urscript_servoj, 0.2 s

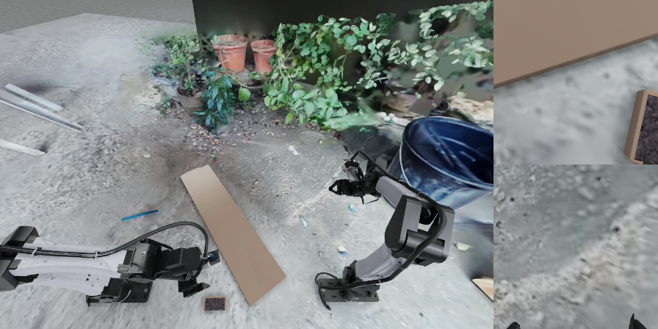R joints -20 94 62 -35 -28 -16, 370 -450 110, 49 32 -81, 12 -95 -30, 64. L joints -85 71 43 -32 -4 -10, 39 102 100, 12 -49 -86, -96 -28 2, 80. Camera -125 -29 823, 67 -1 -74, 0 -100 2
servoj([-0.3507, 1.6397, 1.0864, -0.6187, -0.4860, -0.2832]) # right
rq_move(77) # right
servoj([-1.4872, 1.2475, 0.7538, -0.5617, -0.0746, -0.1769]) # left
rq_move(32) # left

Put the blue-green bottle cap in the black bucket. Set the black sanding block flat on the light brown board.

servoj([-0.4254, 1.5765, 1.0170, -0.5929, -0.3775, -0.3521]) # right
rq_move(76) # right
servoj([-1.6119, 1.2583, 0.7839, -0.5727, -0.0874, -0.1446]) # left
rq_move(17) # left
